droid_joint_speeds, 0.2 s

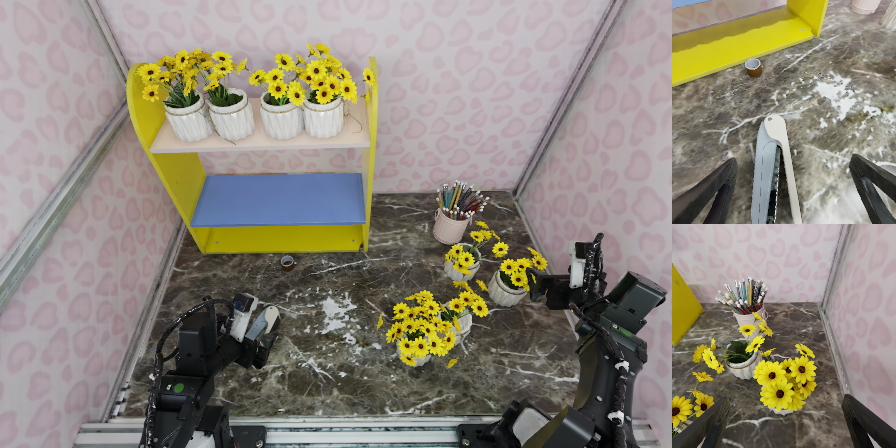R joints -43 56 38 -14 -40 -21, 295 -426 218, 91 4 -42, 3 -100 -2, 94. L joints -5 26 18 -31 18 13, 214 235 124, 71 -38 -59, -45 -89 3, 94. Camera -113 44 881, 64 1 -77, 0 -100 -1

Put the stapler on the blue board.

[0.00, 0.00, -0.01, 0.00, -0.01, -0.01, 0.00, 0.06, 0.01, -0.11, 0.05, -0.04, 0.01, 0.00]
